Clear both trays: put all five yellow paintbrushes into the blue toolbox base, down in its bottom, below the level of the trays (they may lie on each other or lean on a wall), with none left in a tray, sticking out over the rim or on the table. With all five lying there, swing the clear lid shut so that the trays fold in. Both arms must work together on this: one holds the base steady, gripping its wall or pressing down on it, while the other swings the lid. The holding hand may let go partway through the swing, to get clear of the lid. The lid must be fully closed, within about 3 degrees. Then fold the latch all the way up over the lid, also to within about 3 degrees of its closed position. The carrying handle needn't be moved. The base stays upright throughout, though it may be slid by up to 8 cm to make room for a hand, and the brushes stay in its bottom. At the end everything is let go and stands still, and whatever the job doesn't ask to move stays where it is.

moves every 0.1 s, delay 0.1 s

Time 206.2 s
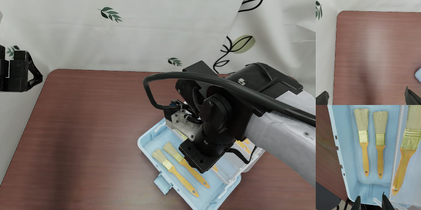C561 R523611276490599490576514564023 L433574301501589546600499499092

R517500519
R514505517499499499500
R513509517
R514511518499500498500
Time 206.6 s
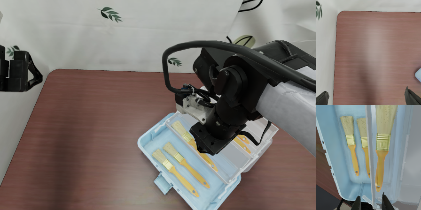C561 R528610282489599490577515562023 L433574301501589546600499499092

R513512517
R511510513499500498500
R506511509
R502512505
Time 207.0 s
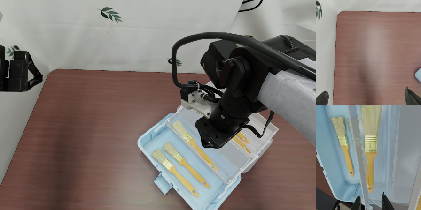C561 R530611285490599489578515561023 L433574301501589546600499499092

R500514502499500500500
R500516498
R500518494497500500500
R501517492496500500500
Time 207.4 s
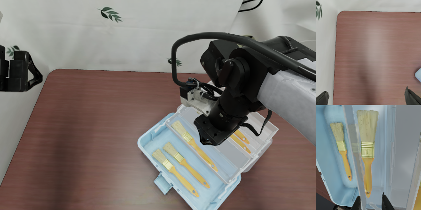C561 R529612286489599491578514561023 L433574301501589546600499499092

R501514493497500500500
R501511494
R501510495
R501509495
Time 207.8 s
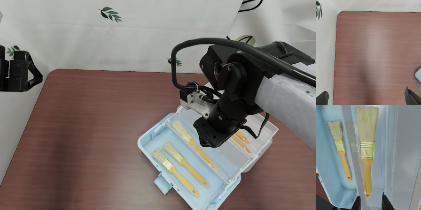C561 R530614286489599491578514561023 L433574301501589546600499499092

R501509495
R501507496
R500504498
R500502499
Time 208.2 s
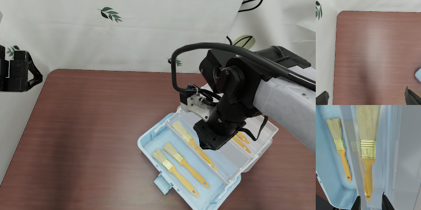C561 R530616285489599489578515561023 L433574301501589546600499499092

hold
hold
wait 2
R497508498
R494516496
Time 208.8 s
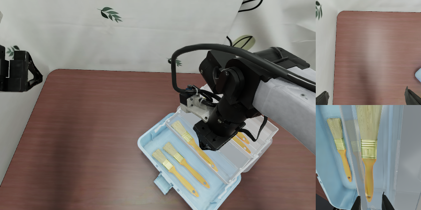C561 R530617285488599490578515561023 L433574301501589546600499499092

R494520494
R495519494
R497516496
R497513496
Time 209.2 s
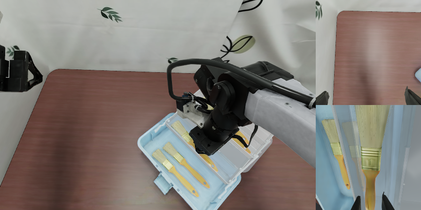C561 R528623284488599490577515562023 L433574301501589546600499499092

R497510497
R497509496
R499507497
R500506497
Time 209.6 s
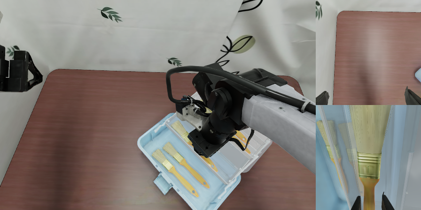C561 R528626284488599491578515561023 L433574301501589546600499499092

R500504497498500499477
R499503497498500499477
R499503498498500499487
R499503498498500499487
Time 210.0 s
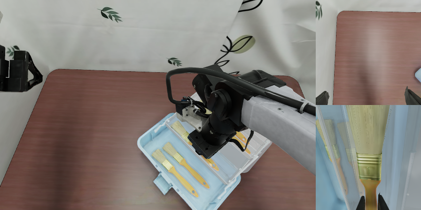C561 R528626283488599491578515561014 L433574301501589546600499499092

R499503498498500499487
R500495502499500500490
R501486505501500500490
R503477508
R503469512505500501490
R502468510503500501490
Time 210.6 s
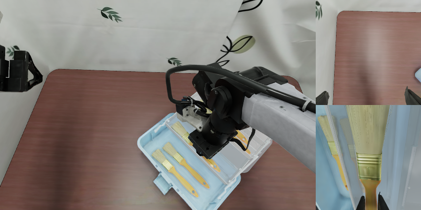C561 R528622283489599488578516561014 L433574301501589546600499499092

R502469507501500500490
R502476507
R501485509503500501490
R502491508
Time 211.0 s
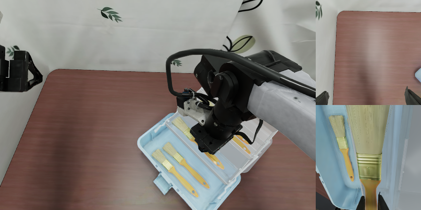C561 R528617283490599487578516561014 L433574301501589546600499499092

R502492507
R502492508
R502492508
R502494506
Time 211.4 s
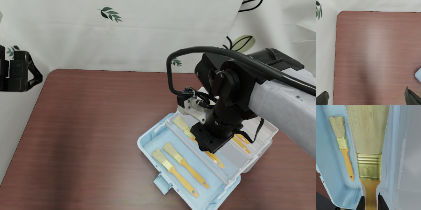C561 R528616283489599488578516561014 L433574301501589546600499499092

R501498503
hold
hold
hold
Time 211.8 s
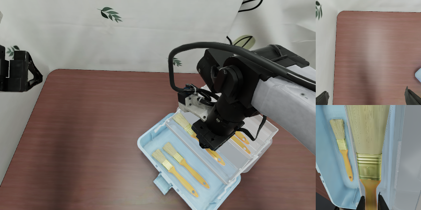C561 R529615284489599489577516561014 L433574301501589546600499499092

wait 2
R493503488503498495490
R485506476506496491490
R488506476506497491490
R489503474509498489490
R488501474512498487490
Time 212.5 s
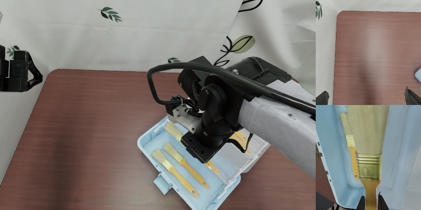C561 R524615279495600491574509567014 L433574301501589546600499499092

R487506471515496485490
R491510475516497484490
R500525485512501487490
R506537494508504491490
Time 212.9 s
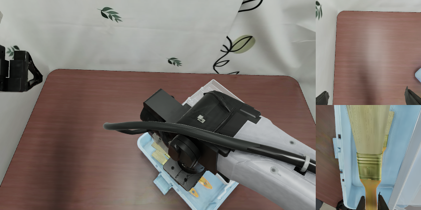C561 R516618269509599505566490575014 L433574301501589546600499499092

R510543496504505493490
R513545497502503494490
R515547498500501495490
R517542499500501495490
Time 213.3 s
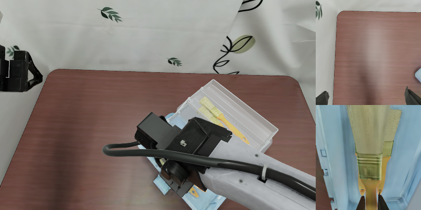C561 R517631269512599508568486572014 L433574301501589546600499499092

R516535498500500495490
R514529498500500496490
R512521498500499496514
R512515497500499496506
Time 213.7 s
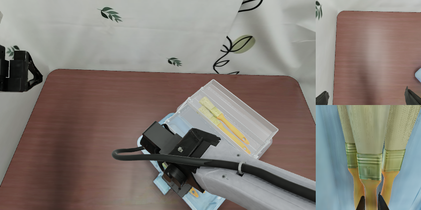C561 R519639270512599508569486571015 L433574301501589546600499499092

R512513496500500496500
R510510496500500497500
R504498498502500499500
R499487499503500500500
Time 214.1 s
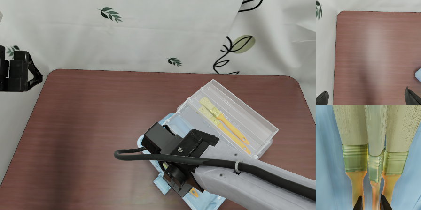C561 R519640270513599507568486572020 L433574301501589546600499499092

R496472498503501500500
R493458499504501502500
R488444500506501503500
R488438497506501503500
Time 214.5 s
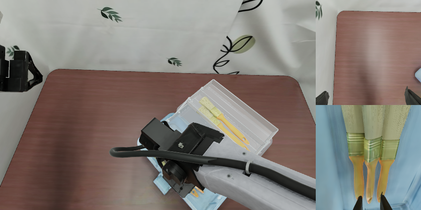C561 R519632269515599506568486572020 L433574301501589546600499499092

R493437503505501504500
R501438508503502505500
R512456519501503506500
R520474527498503506500
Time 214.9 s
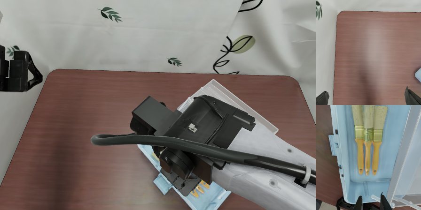C561 R519609271512599507571487570020 L433574301501589546600499499092

R523487525496501505500
R523492524496499505500
R523495525496498505500
R526495526496498505500
